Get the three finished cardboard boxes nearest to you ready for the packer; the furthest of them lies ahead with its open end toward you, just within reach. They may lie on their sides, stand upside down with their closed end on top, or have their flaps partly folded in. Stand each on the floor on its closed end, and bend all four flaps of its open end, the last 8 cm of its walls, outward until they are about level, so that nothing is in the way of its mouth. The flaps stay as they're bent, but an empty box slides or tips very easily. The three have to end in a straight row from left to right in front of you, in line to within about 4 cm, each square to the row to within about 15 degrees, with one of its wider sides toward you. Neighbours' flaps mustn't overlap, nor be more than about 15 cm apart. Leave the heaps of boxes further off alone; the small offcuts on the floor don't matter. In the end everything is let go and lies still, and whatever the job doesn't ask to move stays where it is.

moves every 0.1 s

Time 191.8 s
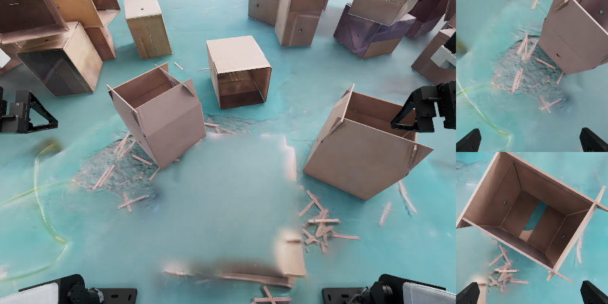C555 R587564309499590544600500502095 L410561308501589545600498500095

L510502508501508498500
L519504515501515495500
L530507525502520494487
L537507531503522493487
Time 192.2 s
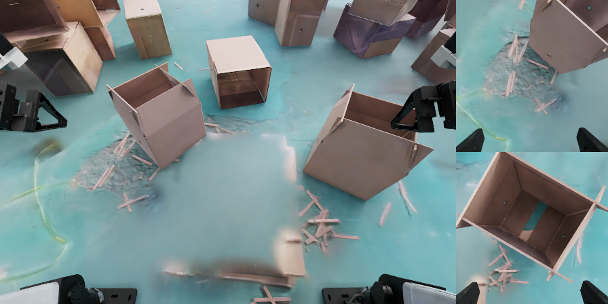C555 R587564309499590544600500502095 L415564312510590543599495488086

L537503530504520493493
L537501530504518493478
L537499532505517493478
L539497534506517493489
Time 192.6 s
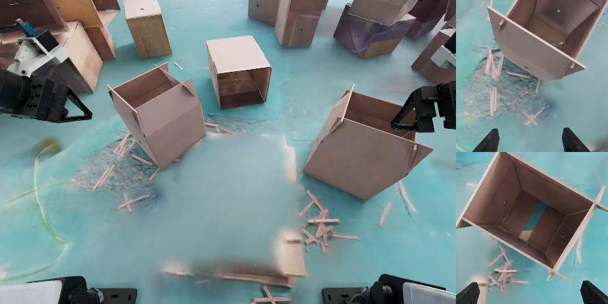C555 R587564309499590544600500502095 L425567321522589540595489471061

L529496525505513494500
L529496525505513494482
L531496527505514494482
L538497532505516494491
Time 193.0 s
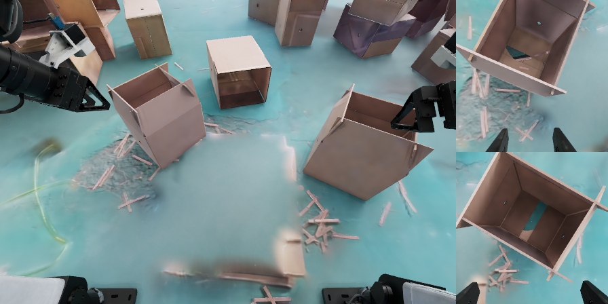C555 R587564309499590544600500502095 L434567329531587539590486459043

L531498524504513495500
L530500523503514494500
L531500523504515494500
L534500526504516493500
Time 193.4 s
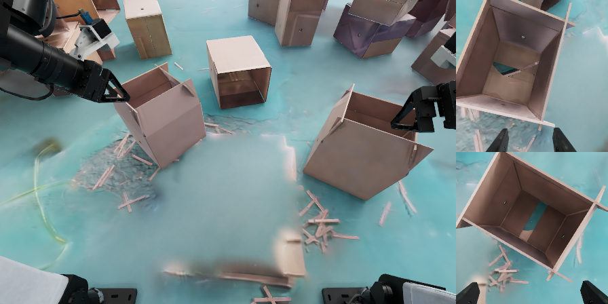C555 R587564309499590544600500502095 L442569337539585536584484448043

L530502519503514494500
L525503515503512494500
L522501512503511494500
L521501512504511495500
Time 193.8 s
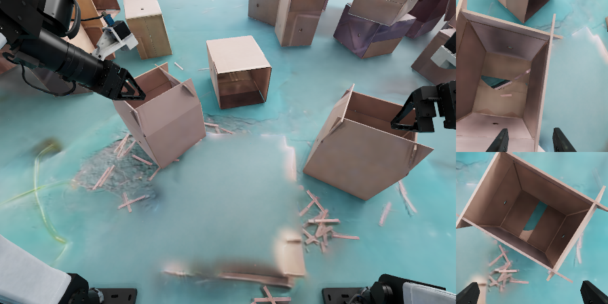C555 R587564309499590544600500502095 L448572341545583532578481440043

L520501511503510495500
L517502509503509495500
L515500508503508495500
L514499507503507496500
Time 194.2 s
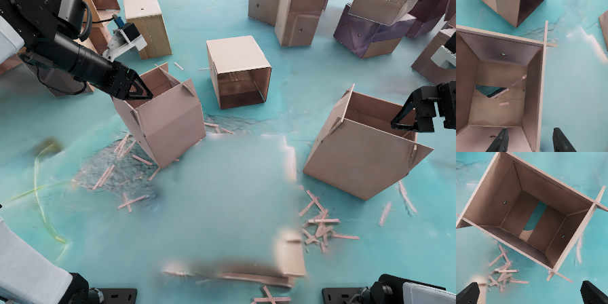C555 R587564309499590544600500502095 L451574343549582530573480435043

L515499507502507496500
L515500507502507496500
L513500506502506496500
L510499504501505497500
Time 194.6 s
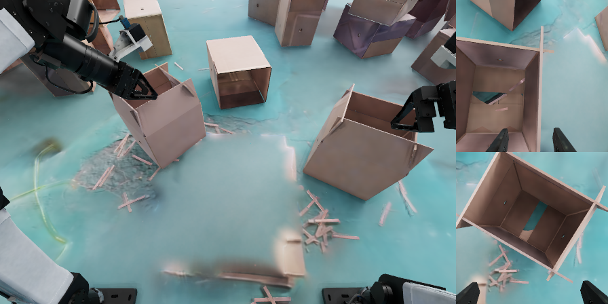C555 R587564309499590544600500502095 L453575345551581529571480432043

L509497502501504497500
L508497502501503497500
L507498500500503497500
L507498500500503497500
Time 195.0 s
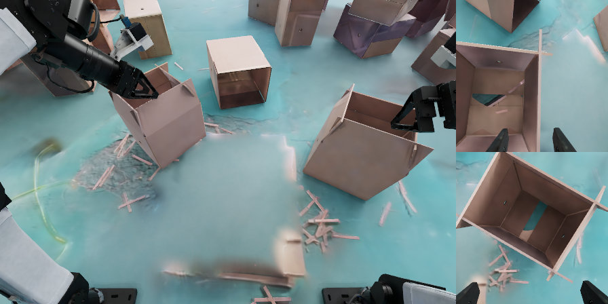C555 R587564309499590544600500502095 L454574346552580529570480431043

L506498500500503498500
L505499500
L502500499
L500501498
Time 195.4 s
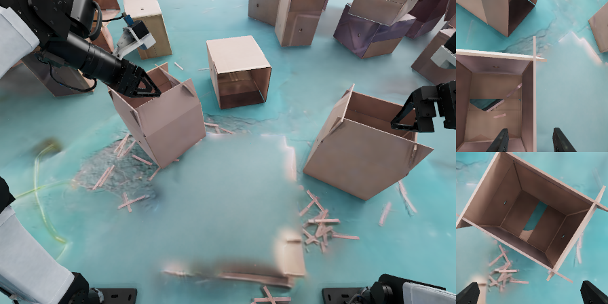C555 R587564309499590544600500502095 L455574346554579529568479429043

L499501498
L499501498
hold
hold
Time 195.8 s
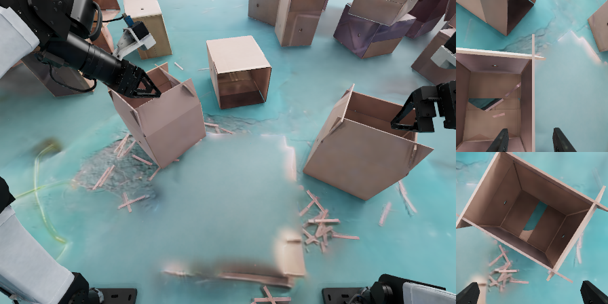C555 R587564309499590544600500502095 L455574346554579528568479429043

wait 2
L508511506
L516523511500499499500
L519527513
L518529514499498499489
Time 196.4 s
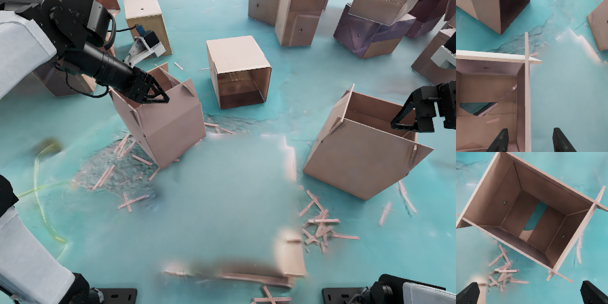C555 R587564309499590544600500502095 L460579346555579525566477429041

L515525517501498500489
L509516515502497500461
L504510511502497501467
L500505508502497501488
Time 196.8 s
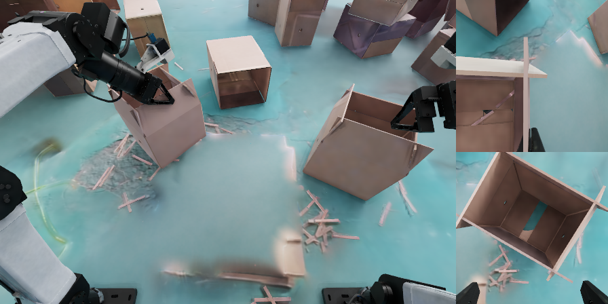C555 R587564309499590544600500502095 L463583348556579525566475429003

L498505508502497501500
L498505508503498502500
L498505508503498502500
L498505508503498502498
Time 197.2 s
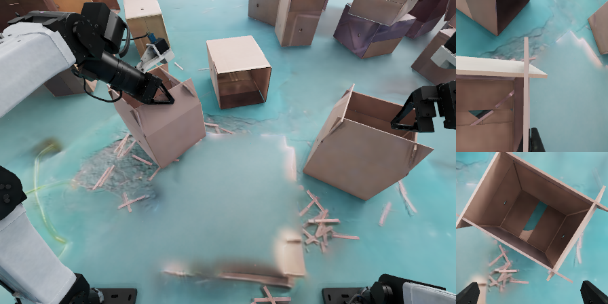C555 R587564309499590544600500502095 L463583348556579525566475430003

L498505508503498502498
L498491508503499502498
L498478508503499502498
L498465507503499502498
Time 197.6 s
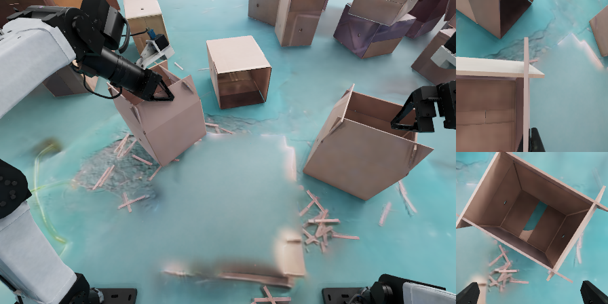C555 R587564309499590544600500502095 L463580351556579527567476430003

L499457502
L501465482501500502498
L504477465500501504498
L506486453499501505498
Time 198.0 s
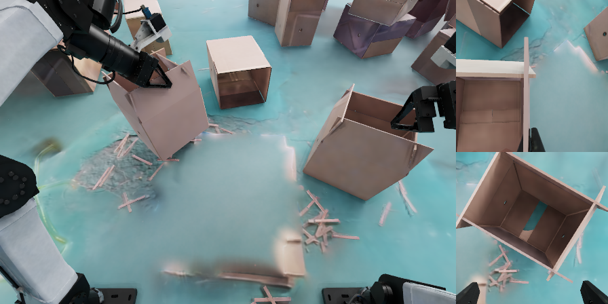C555 R587564309499590544600500502095 L465573348555579527566478428003

L508480449503501505498
L507474451508501505498
L506477453511501504498
L503481471510499503498
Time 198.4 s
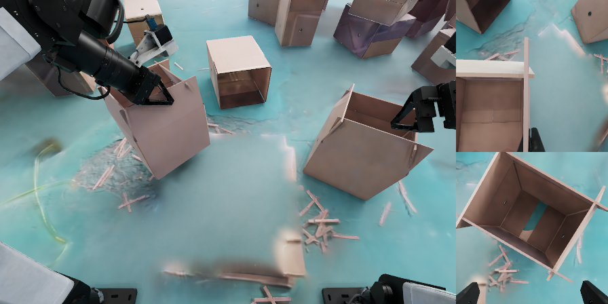C555 R587564309499590544600500502095 L469570331552582525564483425003

L503485474510499503498
L504487474510499503498
L506490464510499504498
L503486473509499502498
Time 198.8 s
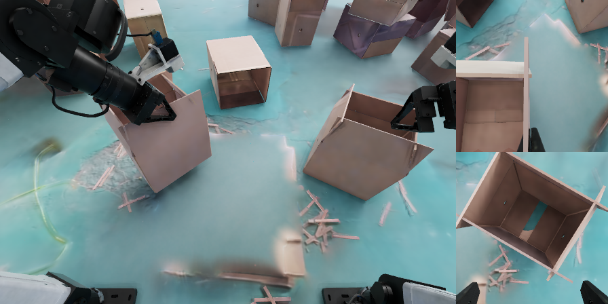C555 R587564309499590544600500502095 L472571320549583526562488423003

L503488475511498501498
L503496475511498502498
L503505468510498503498
L504498477509499502498
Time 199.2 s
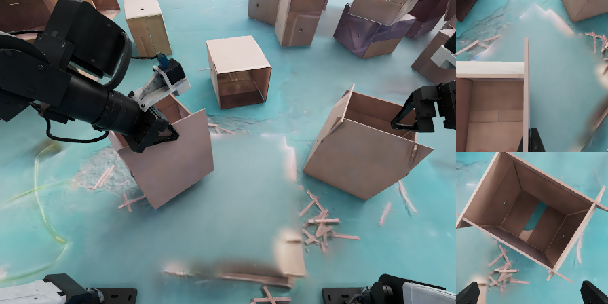C555 R587564309499590544600500502095 L474574308546584528560494420003

L499498494509497499498
L497504506508496498498
L500516503507496499498
L505518497506496499498
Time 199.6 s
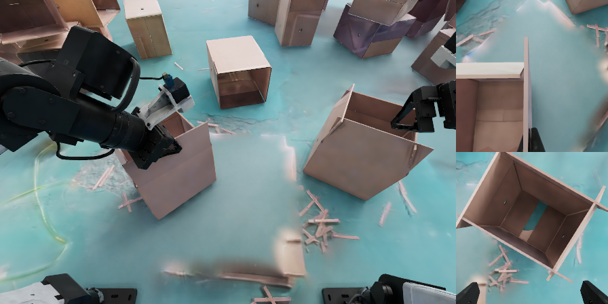C555 R587564309499590544600500502095 L475580305545585529560495420003

L507511496508496497498
L507509500508496498498
R485503498500497498500 L504504506507496498528
R471505497499494497500 L504503509506496498528
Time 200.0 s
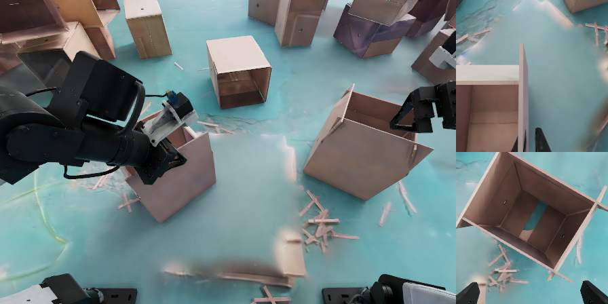C555 R584565309499590543600499504095 L477584302546583532561497421020

R459507495499492495500 L503502509504497499519
R471503495500496496500 L501498506503497499500
R474498496502497495500 L500496505503498499510
R472494498503497494500 L499496503503498499510
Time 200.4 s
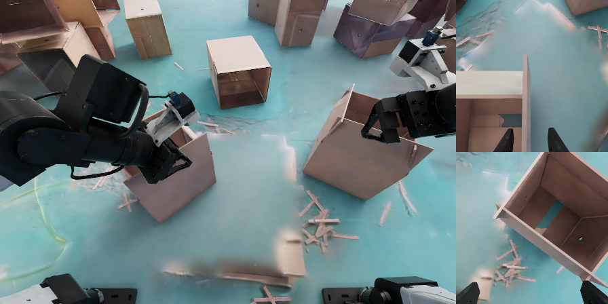C555 R572567307498591542599495515095 L477584304546582534562498421036

R463493498504493493500 L498496502502498500506
R474493499504496495500 L498496500
R478487504506497495485 L496493498501499500506
R477481510507497495485 L494490496501499500505
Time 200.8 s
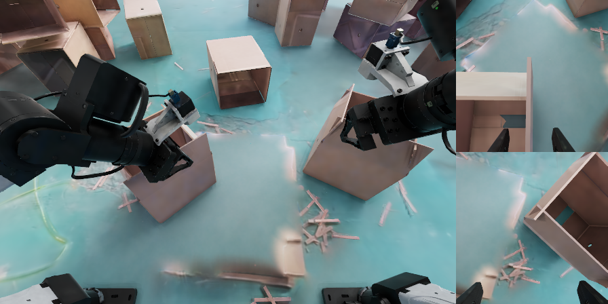C555 R561565307499590544596489524085 L477584304545582535562499422043

R467477514508494494491 L492487494
R476484511505496495500 L492486494
R479486511504497495485 L487475490
R478484512505497495485 L481465486
